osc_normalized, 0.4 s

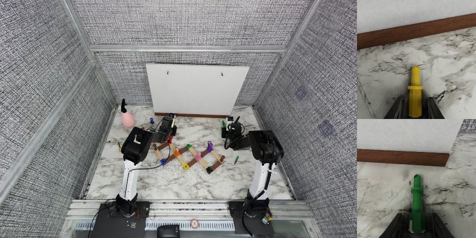R 505 -283 15, 86 3 -51, 4 -100 0, 40. L 519 103 15, 75 -23 -62, -30 -95 -1, 35. Camera -124 59 886, 64 0 -77, 0 -100 0

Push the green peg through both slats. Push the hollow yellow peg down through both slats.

[-0.001, 0.000, -0.003, 0.000, 0.000, 0.001, 0.33, -0.003, 0.001, 0.004, -0.007, 0.008, -0.005, 0.43]
